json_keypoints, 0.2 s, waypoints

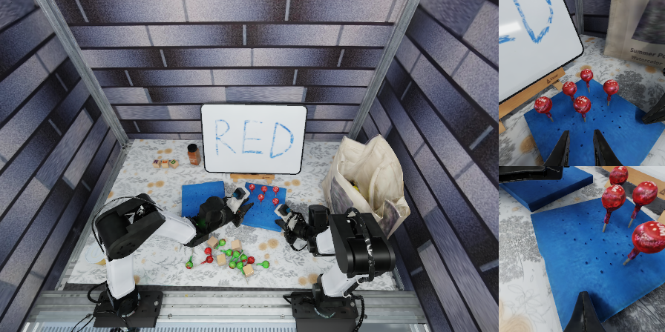R 275 -182 31, 53 68 -51, 80 -60 4, 0. L 322 -69 97, 63 -72 -29, -77 -63 -9, 25. Camera -142 -76 873, 64 0 -77, 0 -100 0
{"right": {"points": [210.9, -263.3, 91.9, 266.7, -175.9, 30.8, 282.7, -187.9, 31.5]}, "left": {"points": [246.5, 17.2, 132.3, 304.9, -83.4, 95.5, 339.1, -55.1, 99.4]}}

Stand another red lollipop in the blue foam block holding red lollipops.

{"right": {"points": [206.1, -263.2, 85.9, 258.9, -177.6, 19.7, 274.7, -189.8, 19.6]}, "left": {"points": [219.3, 34.7, 152.2, 271.8, -53.8, 87.8, 300.2, -31.7, 90.7]}}
